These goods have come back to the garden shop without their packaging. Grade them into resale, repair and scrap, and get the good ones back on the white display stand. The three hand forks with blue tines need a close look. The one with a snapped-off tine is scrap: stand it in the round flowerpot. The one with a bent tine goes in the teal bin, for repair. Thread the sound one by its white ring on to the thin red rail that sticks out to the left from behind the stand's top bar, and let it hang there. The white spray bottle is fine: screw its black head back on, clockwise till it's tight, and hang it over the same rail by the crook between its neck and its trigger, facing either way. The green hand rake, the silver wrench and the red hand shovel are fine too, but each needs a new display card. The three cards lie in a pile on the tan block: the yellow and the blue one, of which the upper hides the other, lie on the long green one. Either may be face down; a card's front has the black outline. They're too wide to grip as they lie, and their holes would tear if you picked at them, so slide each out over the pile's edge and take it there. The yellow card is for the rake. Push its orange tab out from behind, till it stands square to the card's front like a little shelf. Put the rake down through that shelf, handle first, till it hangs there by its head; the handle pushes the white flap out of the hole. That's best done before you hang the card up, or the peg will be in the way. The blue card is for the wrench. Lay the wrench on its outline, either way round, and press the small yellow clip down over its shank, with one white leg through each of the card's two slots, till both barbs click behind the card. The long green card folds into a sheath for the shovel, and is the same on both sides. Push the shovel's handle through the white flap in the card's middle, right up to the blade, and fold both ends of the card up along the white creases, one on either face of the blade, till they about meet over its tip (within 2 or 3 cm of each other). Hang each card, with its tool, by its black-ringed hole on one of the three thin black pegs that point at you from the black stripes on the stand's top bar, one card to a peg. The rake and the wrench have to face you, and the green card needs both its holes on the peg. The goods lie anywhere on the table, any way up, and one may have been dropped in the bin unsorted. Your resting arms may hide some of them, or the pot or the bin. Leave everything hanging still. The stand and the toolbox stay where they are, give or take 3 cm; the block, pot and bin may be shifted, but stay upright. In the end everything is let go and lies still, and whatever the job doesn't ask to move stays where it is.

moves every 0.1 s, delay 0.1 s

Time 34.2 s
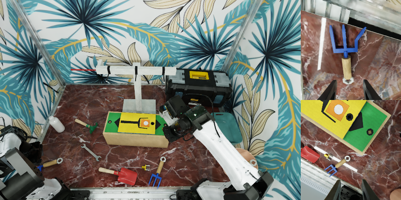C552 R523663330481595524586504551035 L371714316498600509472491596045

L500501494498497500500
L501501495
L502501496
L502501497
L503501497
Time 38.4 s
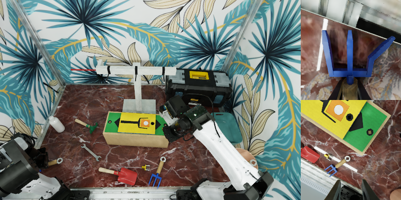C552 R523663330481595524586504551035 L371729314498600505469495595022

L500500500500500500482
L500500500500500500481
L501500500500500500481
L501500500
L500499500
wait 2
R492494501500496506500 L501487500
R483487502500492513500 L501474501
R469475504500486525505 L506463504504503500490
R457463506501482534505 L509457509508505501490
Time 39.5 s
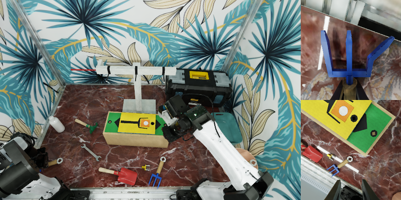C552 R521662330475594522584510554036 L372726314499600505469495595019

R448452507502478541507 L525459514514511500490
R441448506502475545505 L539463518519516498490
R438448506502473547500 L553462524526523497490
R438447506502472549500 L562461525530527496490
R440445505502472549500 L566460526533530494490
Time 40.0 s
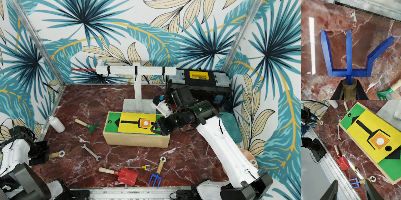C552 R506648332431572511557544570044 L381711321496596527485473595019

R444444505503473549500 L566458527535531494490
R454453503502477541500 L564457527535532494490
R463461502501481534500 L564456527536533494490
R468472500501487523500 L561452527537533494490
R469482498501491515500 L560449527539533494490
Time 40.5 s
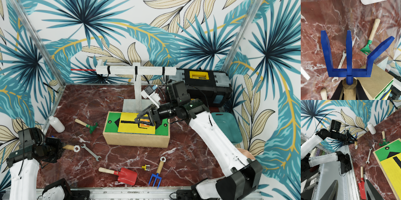C552 R491635334405531491513560579044 L406696330517578560516438576019

R478490499501494509500 L559446526540534494490
R487494502500497506500 L559443525541534494490
R494498505500498503500 L558439523541535494490
R496500504 L558437521542535494490
R497500503 L558433517543535494490
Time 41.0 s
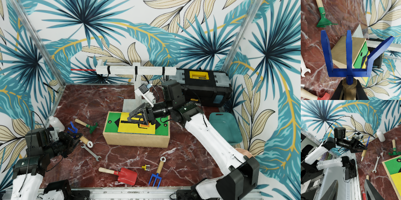C552 R485632333403523487503560580044 L428680337549548573534413534019

R497500503 L558431514545535493490
R498499503 L557428510546535493490
R499497502 L555427506547534493490
R500496501 L553425502548532493490
R500495501 L551423498549530493490
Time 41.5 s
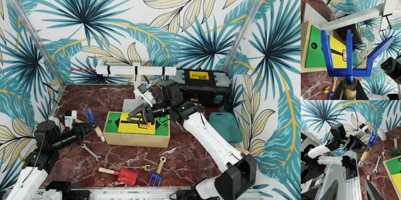C552 R485634334404522485501561579044 L451663342580516558530406484019

R500496501 L550422494549528492490
R500498501 L548419491550527491490
L544418488551524490490
L538421486550522489490
L527435484543517490490
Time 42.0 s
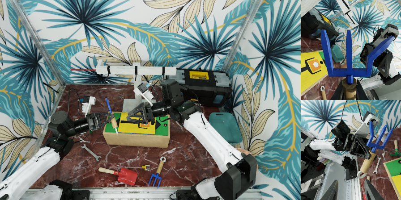C552 R485632334404521485501560580044 L472647344595491530510418444019

L518447483536513492490
L508458483529508494490
L503467484523505495490
L500473487518503496490
L500478490515503497490
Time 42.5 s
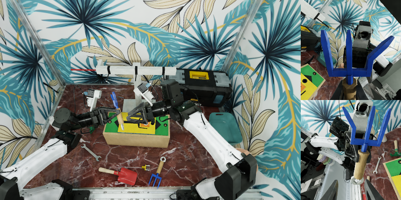C552 R485632334404521485501560580044 L478636342597479515498433426019

L500481491513503498490
L500482491512503498490
L499484492511502498490
L499488494508501499490
L500494496504500499490
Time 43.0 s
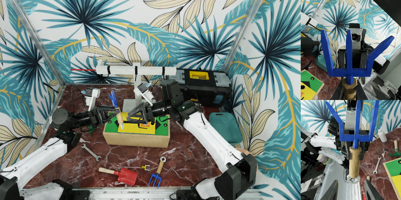C552 R485632334404521485501560580044 L478632340596476511495441420019

L500497498
hold
hold
hold
R493502499
R487504498
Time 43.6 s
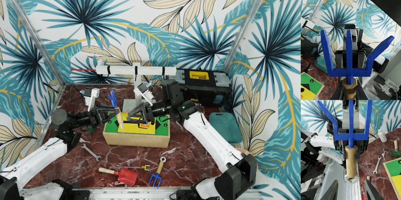C552 R484632334404521485501560580044 L478631340596475510494443418019

R487504498
R485506498 L500502502
R486507499499502499500 L500502502
R488508499 L500502502
R489509499 L500502502
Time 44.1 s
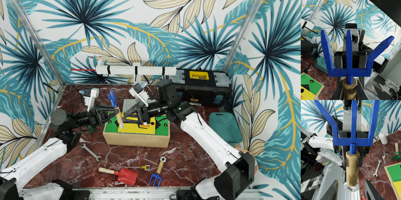C552 R480632333403521485500557582044 L478630339596475510494444418019

R490510500497501498500 L500502501
R490510499497501498500 L500502501
R490510498497501499500
R490508498
R490508498
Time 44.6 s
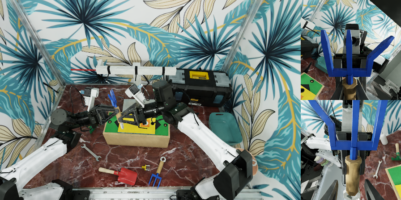C552 R477633333403522485500557582044 L478631340596475511494443418019

R493507499
R495508499497501499500
R497508499497501498500
R498508499497500498500
R498508498497500498500
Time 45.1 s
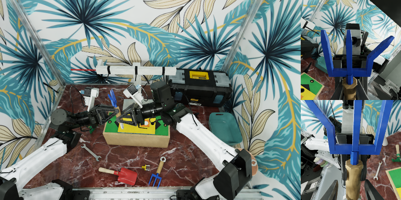C552 R475633333403521486501557582044 L478631340596475511494443418019

R498508498497500498500
R499507498497500499500
R499506498
R500503499
hold
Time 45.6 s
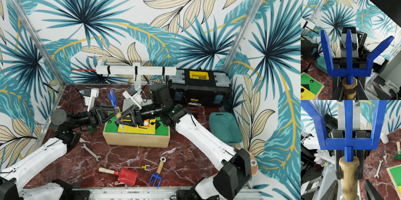C552 R474635333404522485502560580044 L478631340596475511494443418019

R500497500
R500497500
R500498500
hold
hold
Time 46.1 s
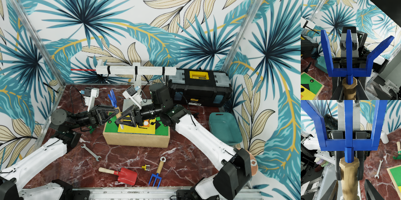C552 R474635333404522486501559580044 L478631340596475511494443418019

R500499500500500500460
R501499500500500500460
R501499500500500500476
R501500501501500499482
R501500501501500499482
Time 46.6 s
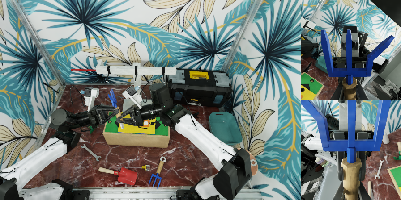C552 R474635332403521485501560580019 L478631340596475511494443418019

R500500501501500499482
hold
hold
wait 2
L500501500500501501525
L500501500500501501525
